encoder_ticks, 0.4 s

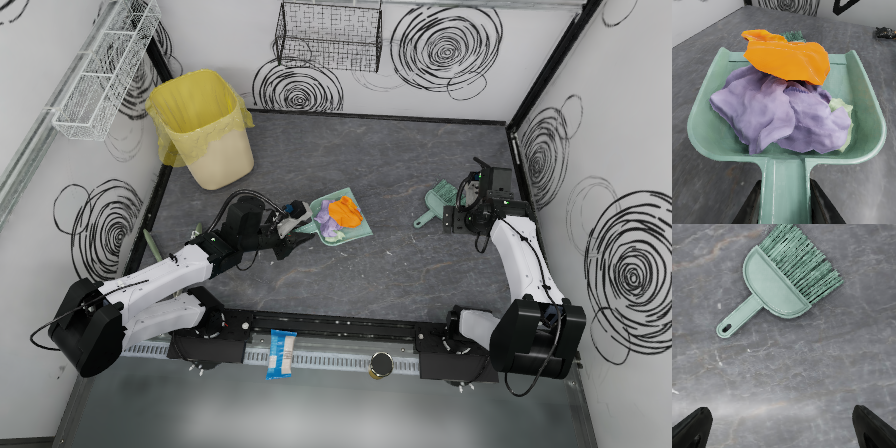R joints -3 66 49 -48 -1 -3, 265 -317 140, 42 0 -91, -1 -100 0, 92. L joints -35 55 24 -1 22 15, 209 77 156, 42 -77 -49, -88 -47 -3, 26. Camera -198 -13 945, 48 2 -88, 6 -100 1
2010,2795,2602,1501,2035,2016,92,1645,2670,2318,2036,2294,2220,26

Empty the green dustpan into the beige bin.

2010,2795,2602,1501,2035,2016,93,1866,2628,2542,1761,2243,2244,0
